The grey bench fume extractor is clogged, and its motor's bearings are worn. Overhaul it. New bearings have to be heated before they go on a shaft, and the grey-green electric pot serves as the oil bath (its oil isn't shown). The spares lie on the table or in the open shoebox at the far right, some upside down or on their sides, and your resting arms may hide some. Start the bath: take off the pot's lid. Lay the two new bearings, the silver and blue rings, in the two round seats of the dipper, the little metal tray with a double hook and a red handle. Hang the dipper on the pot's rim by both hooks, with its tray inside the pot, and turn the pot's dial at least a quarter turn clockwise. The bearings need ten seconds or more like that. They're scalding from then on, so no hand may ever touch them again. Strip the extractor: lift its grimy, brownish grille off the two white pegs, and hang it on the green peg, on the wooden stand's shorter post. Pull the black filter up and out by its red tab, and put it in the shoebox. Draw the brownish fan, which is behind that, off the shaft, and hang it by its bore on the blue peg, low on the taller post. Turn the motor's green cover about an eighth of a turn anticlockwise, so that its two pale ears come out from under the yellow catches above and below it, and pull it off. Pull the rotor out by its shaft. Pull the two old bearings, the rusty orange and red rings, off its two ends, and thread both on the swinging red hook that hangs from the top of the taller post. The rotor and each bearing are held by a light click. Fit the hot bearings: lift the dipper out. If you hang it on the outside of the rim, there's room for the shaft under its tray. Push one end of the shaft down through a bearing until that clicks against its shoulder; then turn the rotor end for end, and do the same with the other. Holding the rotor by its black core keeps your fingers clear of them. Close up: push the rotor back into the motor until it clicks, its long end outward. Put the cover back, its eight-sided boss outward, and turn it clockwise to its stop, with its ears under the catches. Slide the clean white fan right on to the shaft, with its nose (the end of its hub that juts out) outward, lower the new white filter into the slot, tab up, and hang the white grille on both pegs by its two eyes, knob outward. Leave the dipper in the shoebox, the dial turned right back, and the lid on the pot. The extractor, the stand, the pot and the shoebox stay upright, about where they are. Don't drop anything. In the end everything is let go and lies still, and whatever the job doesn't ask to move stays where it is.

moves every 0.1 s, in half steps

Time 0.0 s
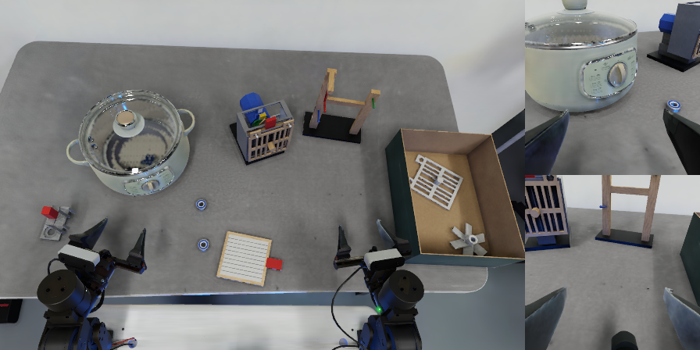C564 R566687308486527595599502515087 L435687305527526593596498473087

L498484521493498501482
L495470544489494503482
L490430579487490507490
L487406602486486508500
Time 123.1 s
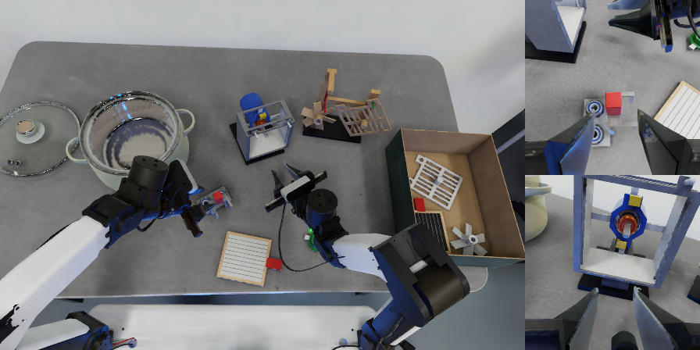C564 R520691347456521587588490547030 L479681320561571536551501414039

R476450553543524545500
R484460544529516530500
R488474537517508517500
R491484531507504507500
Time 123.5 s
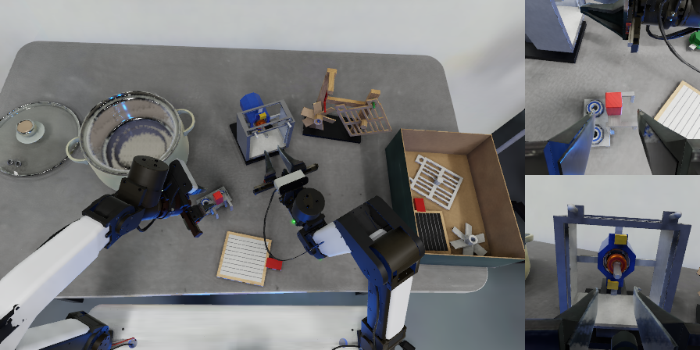C564 R515686356462500592592498538030 L479681320560571536551501414039

R494494525
R498500516
R501506504
R503506500
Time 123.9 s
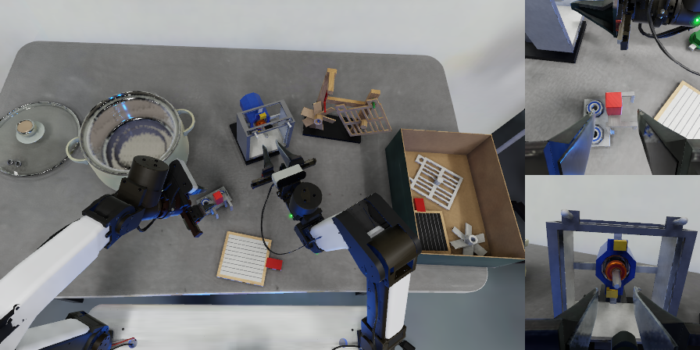C564 R515685359462499592592498538030 L479681320560571536551501414039

R503504500
R504502499
R501502499
R501500499
hold
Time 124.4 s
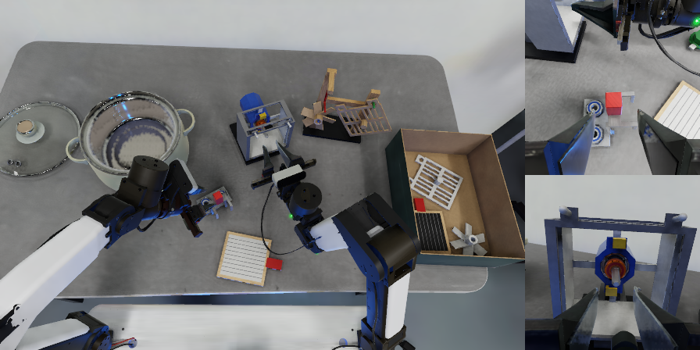C564 R515686359462499593593498538030 L479681320560571536551501414039

hold
hold
R494498517
R487498535
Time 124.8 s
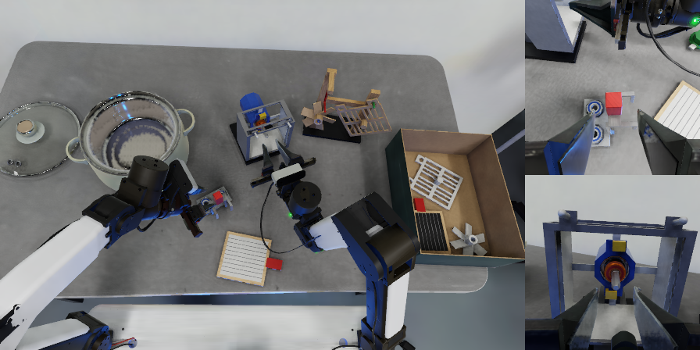C564 R514685360463498593593498537030 L479681320560571536551501414039

R484502546
R484506546
R485506534
R488506522
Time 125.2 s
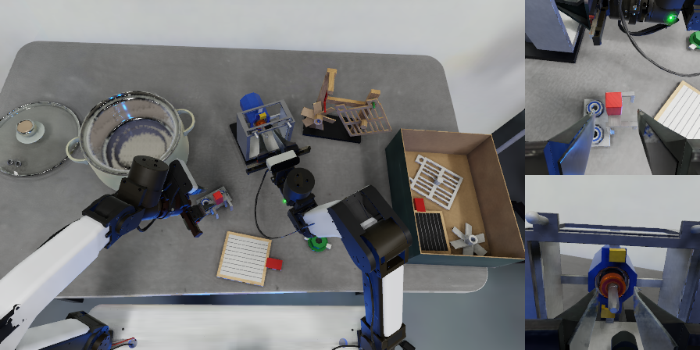C564 R512685368464498593593498536030 L479681320560571536551501414039

R493506513
R496506504
R497506500500498500470
R497504500500498500470
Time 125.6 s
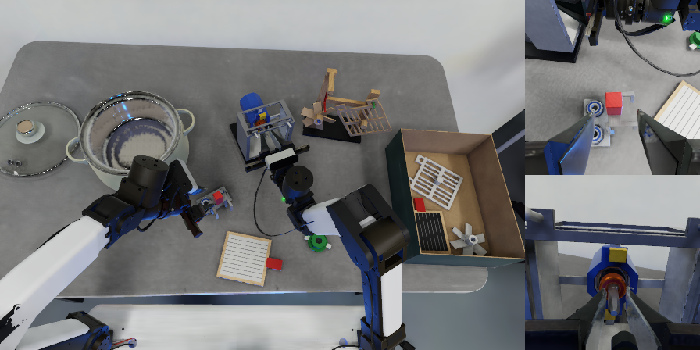C564 R511685369463498593593498537013 L479681320560571536551501414039

R497502500500498500484
R500502503500500500491
R499502501500500500491
R500502500500500500492
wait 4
R501500496
R504500490
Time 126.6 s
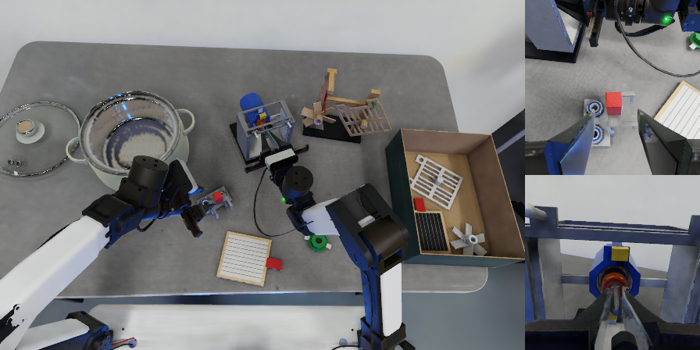C564 R511686369463498593593498537009 L479681320560571536551501414039

R506500486
R507500482
R507500482
R506500483
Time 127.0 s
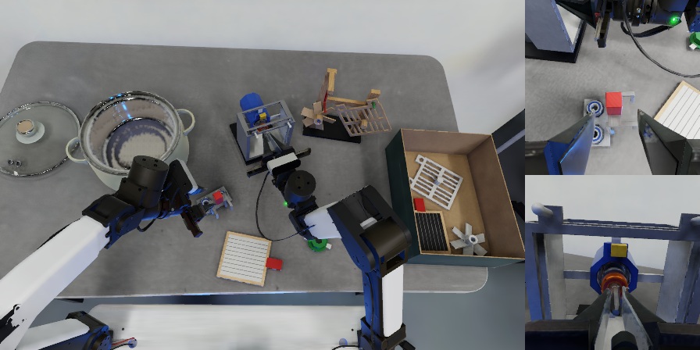C564 R512686366462498593593498538009 L479681320560571536551501414039

R505500485
R503500489
R500498494
hold
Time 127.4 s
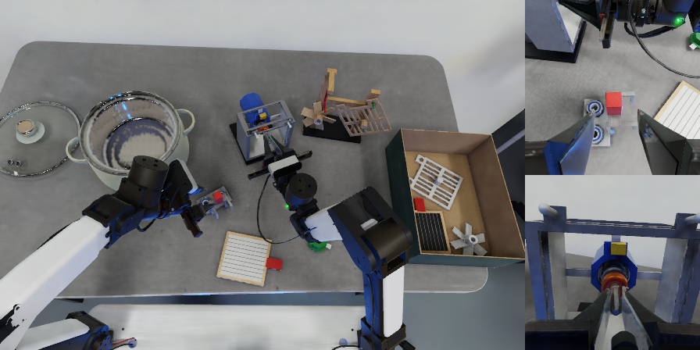C564 R513686365463498593593499537009 L479681320560571536551501414039

hold
hold
hold
hold
hold
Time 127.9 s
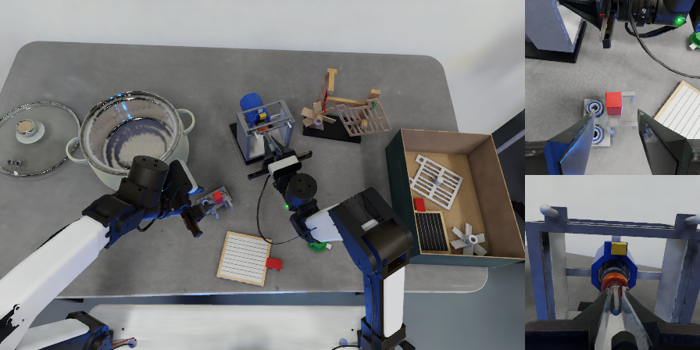C564 R513686364463498593593499537009 L479681320560571536551501414039

hold
R509500480 L501490507489496488513
R516500462 L505482514479490478513
R519500448 L512470521465484461507
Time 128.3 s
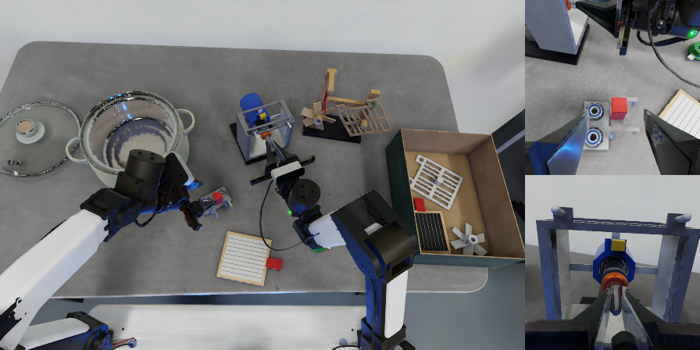C564 R515686360463499593593499537009 L479679322565569534555489417051

R522500442 L518462524456480451500
R527490435 L516456529450478445500
R529484430 L519452529450476443500
R534466423506502503492 L518452530450476443500
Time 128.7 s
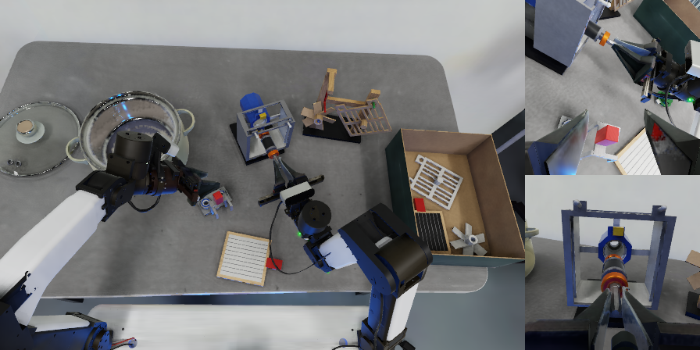C564 R520687346462502593593498538009 L482672328580554526556448436051

R535458416507502504492 L519450531450476443500
R531430423504500501492 L518448536450476443500
R525406434 L518448536450476443500
R505386456496498499492 L515452536450476443500
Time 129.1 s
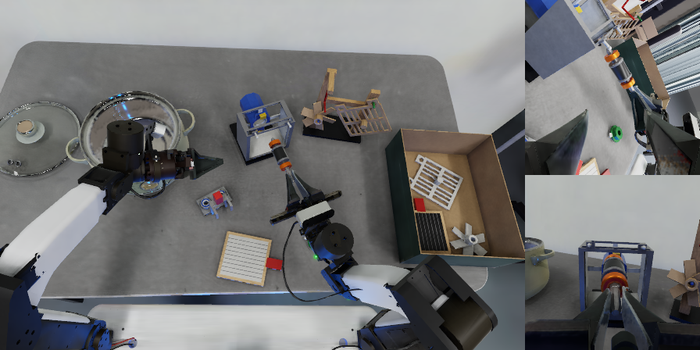C564 R525671332462498592592499538009 L485664335591532527540415466051

R488390470485496493492 L514452534449476444500
R462396495479496490492 L512450536450476443500
R443408513475496488492 L512450536450476443500
R431444538478496491492 L512456533456478448500
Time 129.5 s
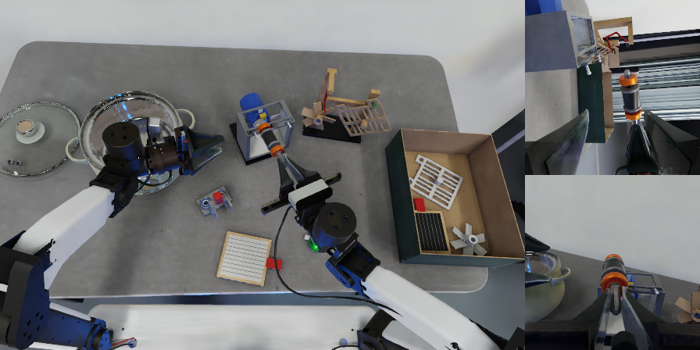C564 R516650332458510590591499542009 L487656341593509535510401500051

R428470555483496494492 L511460528461480457500
R450500549489498497492 L518474524475488471500
R468502533 L527486522485492484500
R486494517 L531494517493496493500
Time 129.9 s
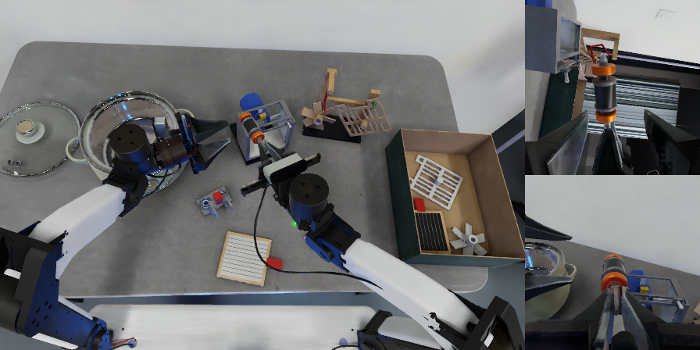C564 R508653339458520589590498543009 L491652346591501541494401515051

R493484510 L528496515
R497476506506500506492 L517500509
R497476506506500506492 L507500504
R499480504504500504492
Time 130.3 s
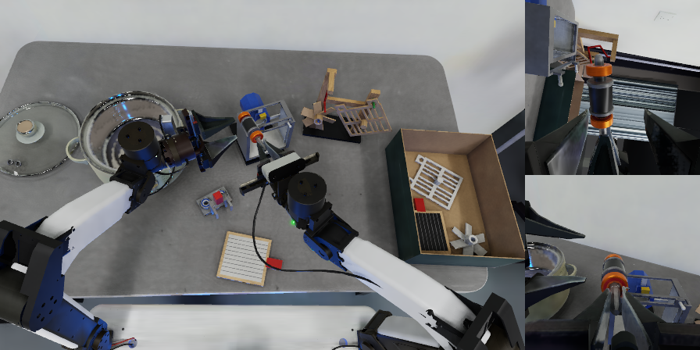C564 R507652340458520589590498543009 L494651347591500542493402516051

R499482504504500504492
R499484504
R499490501
R500496500
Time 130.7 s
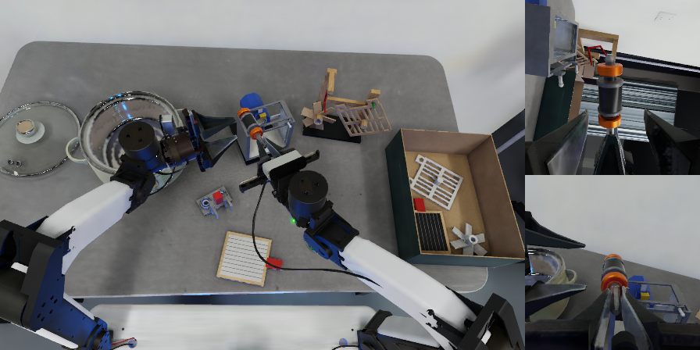C564 R507650340458518589590499543009 L494651347591500542493402516051

hold
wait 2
L506506509503498503500
L511514514506498506500
L522512517504498504500
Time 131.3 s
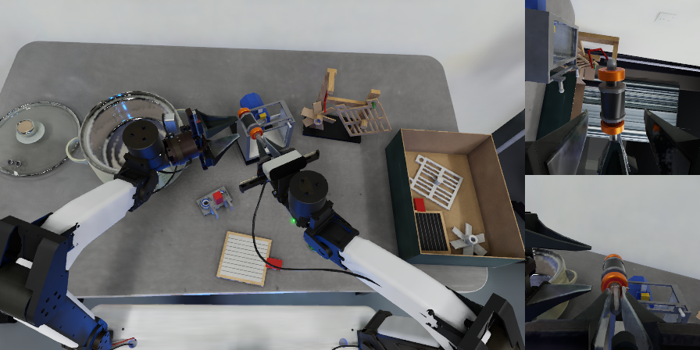C564 R507650340458517589590499543009 L496652349590500543494401514051

L528506517
L532502516
L532502516
L525504515
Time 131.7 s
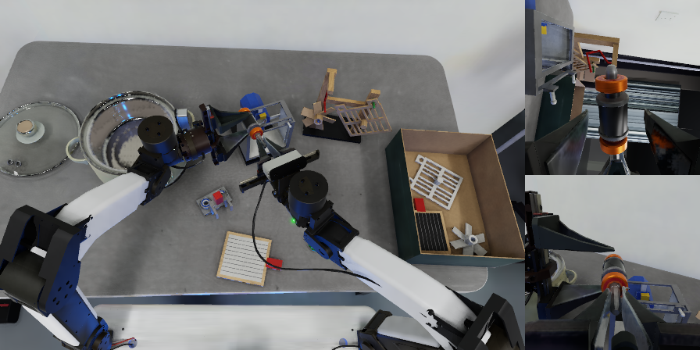C564 R507650341458517589590499543009 L502652352590500543494401513051

L520506512
L511504509
L507504504
L501504501
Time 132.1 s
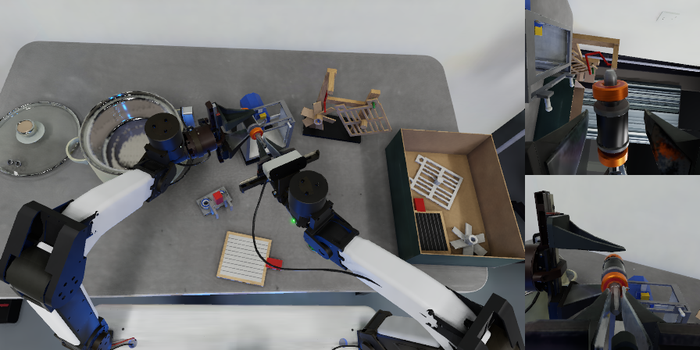C564 R507650340458518589590499543009 L504652353590500543494401513051

L501506501
L500506500499500501460
L500504500499500501460
L500502500500500500461
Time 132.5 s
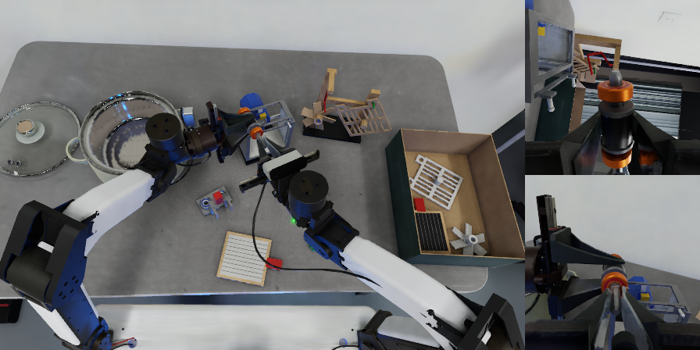C564 R507650340458517589590499543009 L504653353590501543495401514026

L500500500500500500474
L500500500500500500474
L500500500500500500474
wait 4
R500500500500498500534
R500500500500498500534
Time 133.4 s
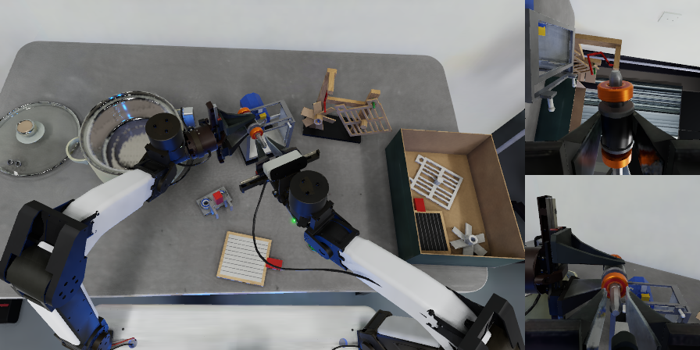C564 R507650340458517589590500543026 L504653353590501543495401514026

R500502500500500500525
R499502501499500499506
hold
hold
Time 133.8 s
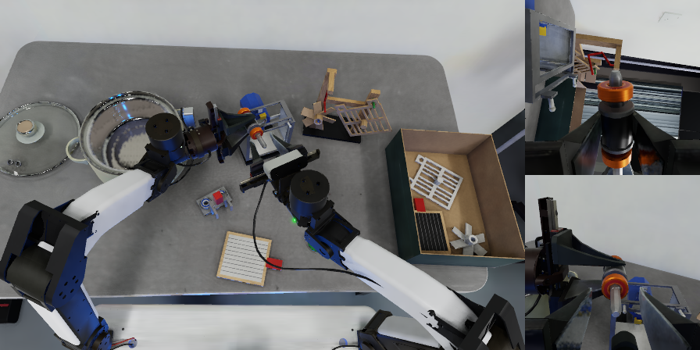C564 R507650340457517589590500543041 L504653353590501543495401514026

hold
R497504508
R494504514
R493502515
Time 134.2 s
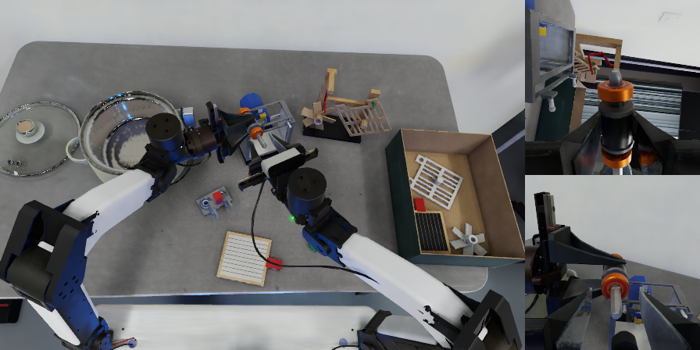C564 R506651342458518589590499543041 L504653353590501543495401514026

R491498514
R491498514
R493498515
R494498511
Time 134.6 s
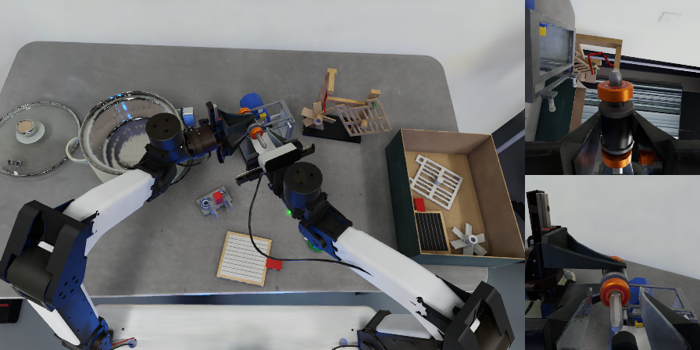C564 R505651345458518589590499543041 L504653353590501543495401514026

R496496507
R497496503
R499496501501500501460
R499498501501500501460
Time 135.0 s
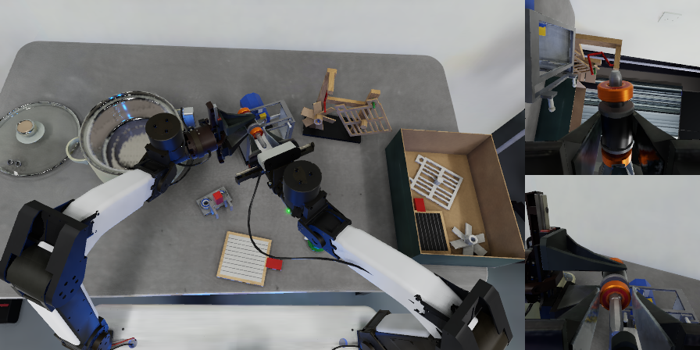C564 R505651345458518589590499543027 L504653353590501543495401514026

R499498501501500501473
R500498500501500501474
R500498500500500500474
hold
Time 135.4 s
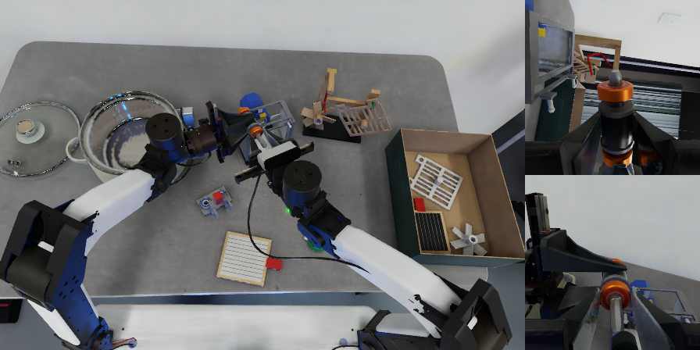C564 R505651345458518589590500543027 L504653354590501544494401514026

hold
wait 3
R503500492
R507498485
R515496472
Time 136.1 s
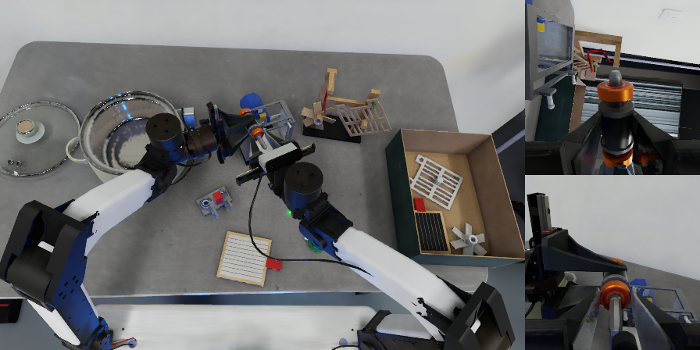C564 R506651344458518589590499543027 L505653352591501541495401514026

R518494464 L499500504
R522490451 L491500514500492500490
R526488441 L491502511500494500490
R556502460496514499490 L501502496
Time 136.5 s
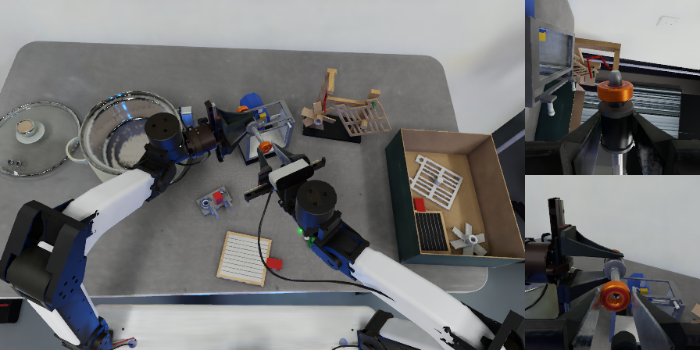C564 R510648334458517589590499543027 L503653354589501545494401514026

R584516483490528498490 L506500492
R610536522483546497490 L506502492514504509490
R622542546480554497490 L504502493528504515490
R613542577483556497490 L504500496555502528490
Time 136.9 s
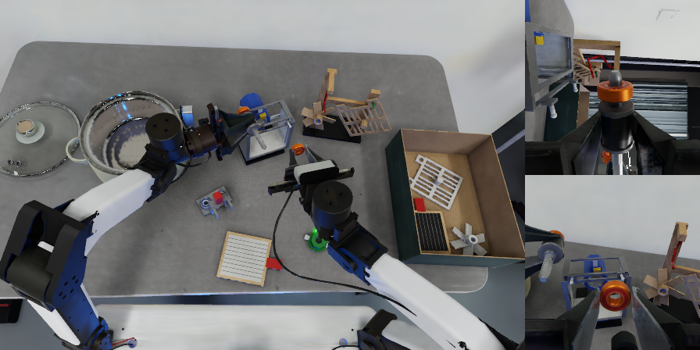C564 R529654339483527595598500518027 L504653354590502544501400502026

R597536595484552498490 L503498497574502537490
R573528596489544500490 L503498497586502542490
R559522587492536500490 L500498497590502544490
R539518566496524499490 L500496497590502544490
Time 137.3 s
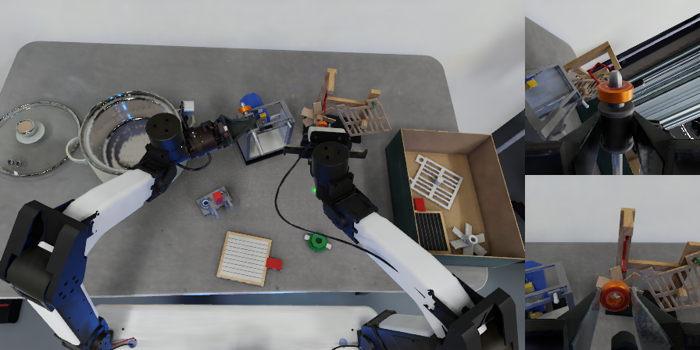C564 R542659357509534594600499491027 L504654354590502544525415454026

R525516549497514500490 L500496497590502544490
R512512536 L500496497590502544490
R507506533 L501494496590502544490
R501502518 L501494496590502544490
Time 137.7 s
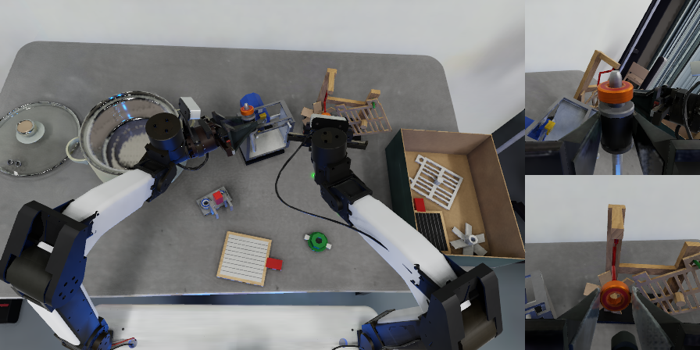C564 R545662364513535593599498487027 L504655354590503544542460418026

R500500508 L501496496590502544490
L501498499590502544490
L503498497590502544490
L501496496590502544490
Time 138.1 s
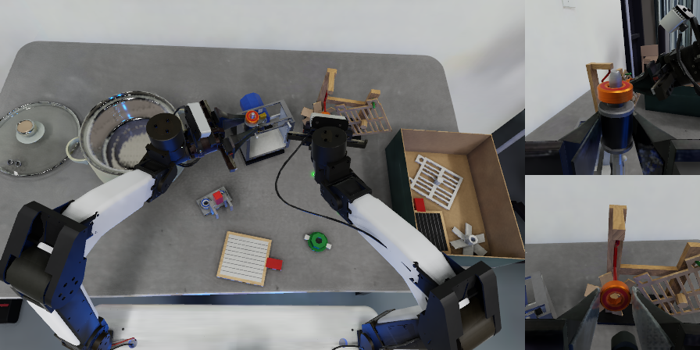C564 R545662364513535593599499487027 L505655352591503541540519410026

L497496503591496543490
L487494518595490541490
L483490525598486541490
L483486525598488541490
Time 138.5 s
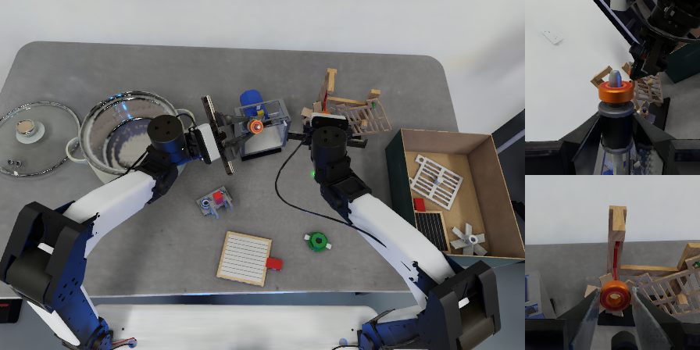C564 R545662364513535593599499487027 L504655354590502544529573438026

L494494508588496542490
L500496500574500537490
L499498499563500531490
L500498497543500522490
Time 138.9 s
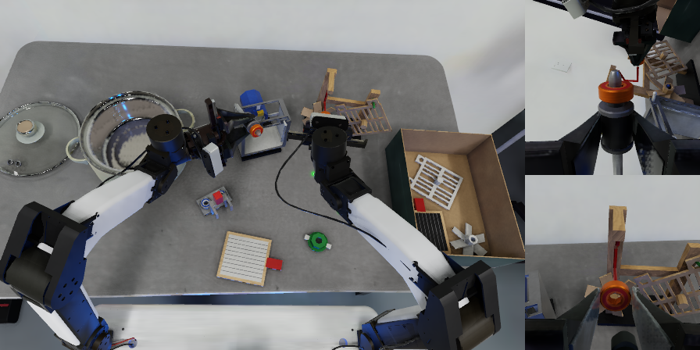C564 R545662364513535593599499487027 L504654355589502545510597478026

L500498497528500515490
L500500497513500507490
hold
hold
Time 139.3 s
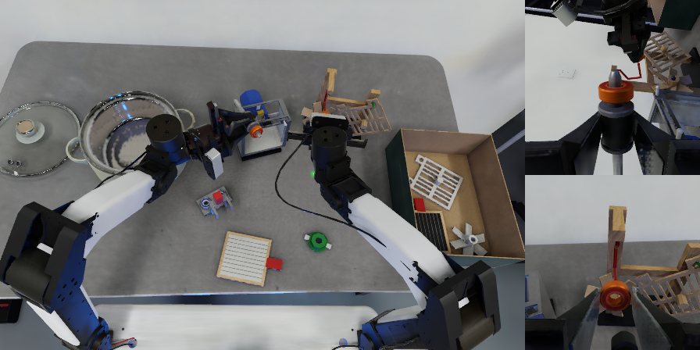C564 R545662364513535593599499487027 L503653355589501545505599488026

hold
hold
hold
hold
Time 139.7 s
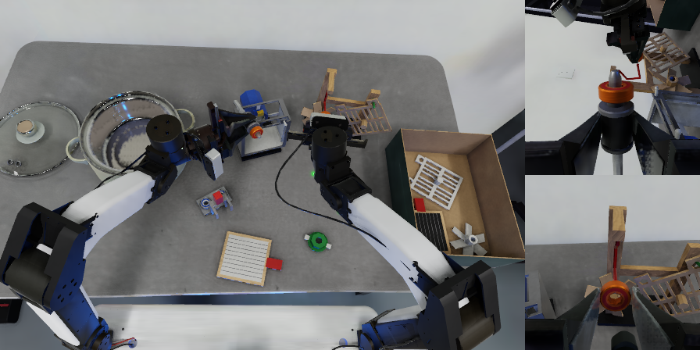C564 R545662364513535593599499487027 L503654354589502545505599487026

hold
hold
R503500503496500501490
R503502506490500501490
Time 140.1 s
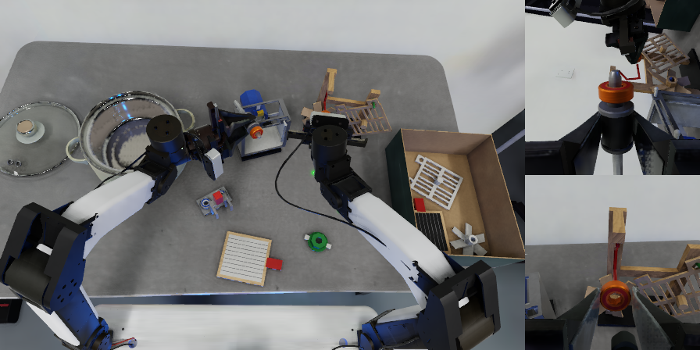C564 R545661365513535593599499487027 L503654354589502545505599486026

R501508510490498501490
R501514510494498500490
R500514511
R501508513
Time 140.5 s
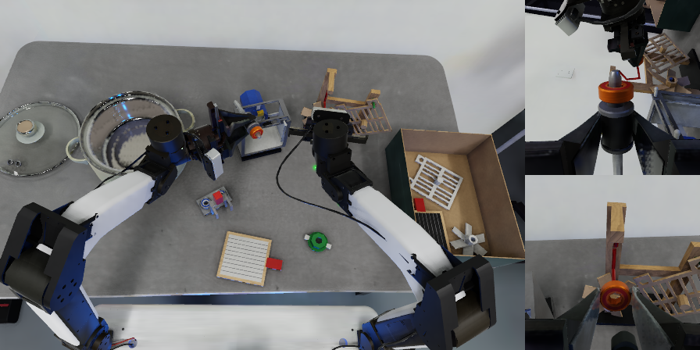C564 R546663367513538591599499487027 L503654354589502545505599486026

R500504514
R501502516
R500504514
R500506514
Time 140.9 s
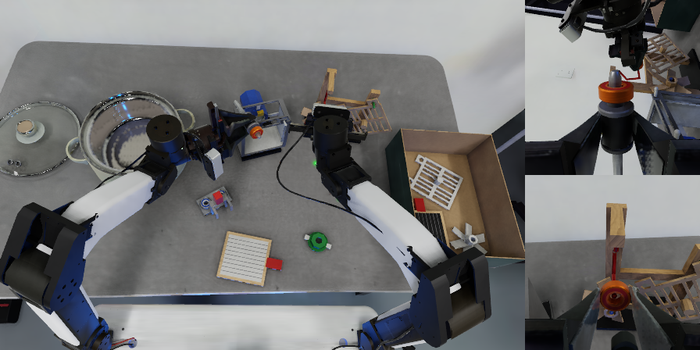C564 R546664370513538592599500486027 L503654354589502545505599486026

R500506514
R501504516
R501504516
R500506514
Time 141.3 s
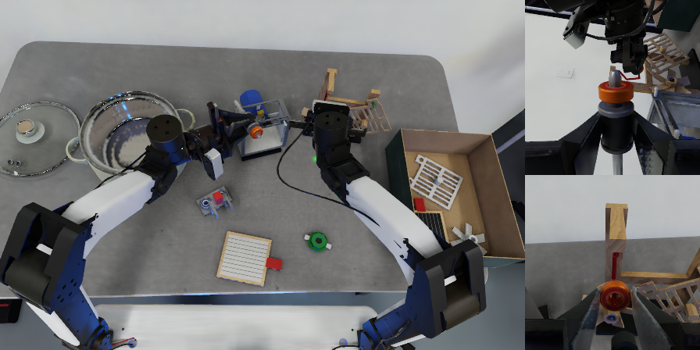C564 R546665373513538592599500486027 L503654354589502545505599486026

R500506514
R500504514
R501504516
R500506514
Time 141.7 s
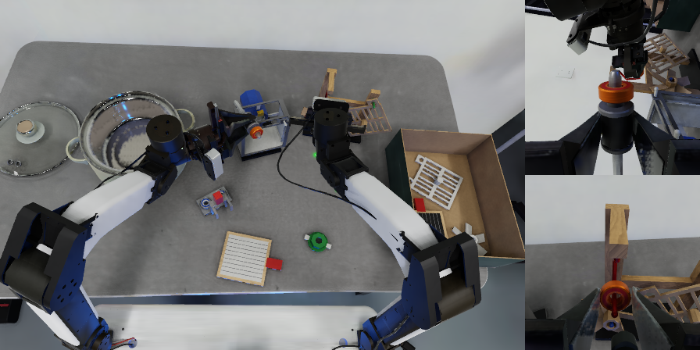C564 R547666375513538592599500486027 L503654354589502545505599486026

R500506514
R500504511
R500502506
hold
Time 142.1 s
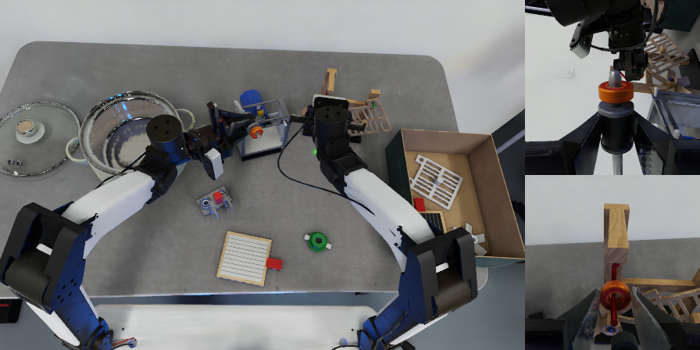C564 R547666377513538592599500486027 L503654354589502545505599486026

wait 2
R497504500499500499514
R497506500499500499514
R497504500500500500512
hold
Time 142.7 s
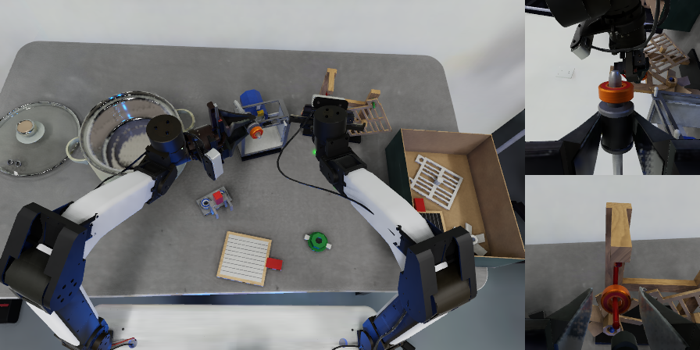C564 R547666377513538592599500486040 L503654354589502545505599486026

hold
R499504499
R500504497
R501504499
hold
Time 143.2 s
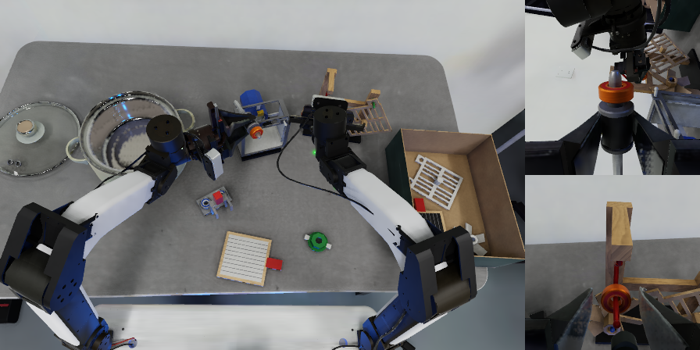C564 R547667377512538592599500487040 L503654354589502545505599486026

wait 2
R498492477
R495484457
R483470433501496501500
R474464422504492501500
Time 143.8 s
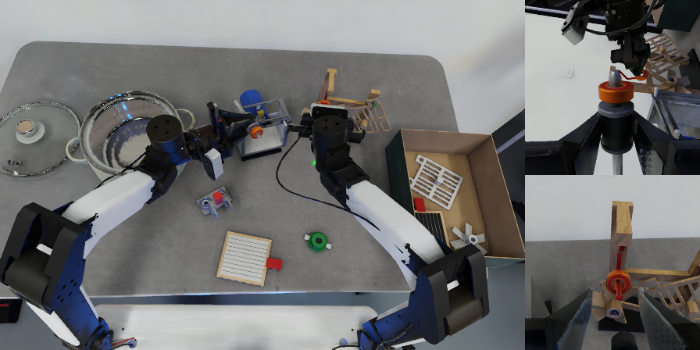C564 R544664368510538592599500490040 L503654354589502545505599486026

R448466414510476502500
R428468414516464502500
R415464415520456503500
R411460416520454503500
